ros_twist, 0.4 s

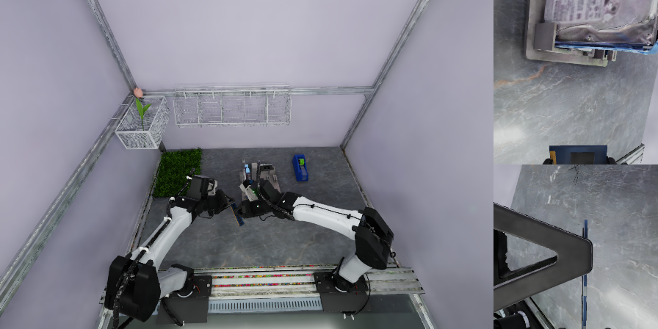R 238 96 158, 14 74 -66, 37 -66 -66, 24. L 280 132 160, 36 -65 -67, 19 -65 74, 29. Camera -110 73 889, 63 -2 -77, -3 -100 0

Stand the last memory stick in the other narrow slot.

right_twist: {linear: {x: 0.000, y: 0.001, z: 0.001}, angular: {x: 0.00, y: 0.01, z: 0.00}}
right_gripper: {position: 0.021}
left_twist: {linear: {x: 0.000, y: 0.000, z: 0.000}, angular: {x: 0.00, y: 0.00, z: 0.00}}
left_gripper: {position: 0.000}
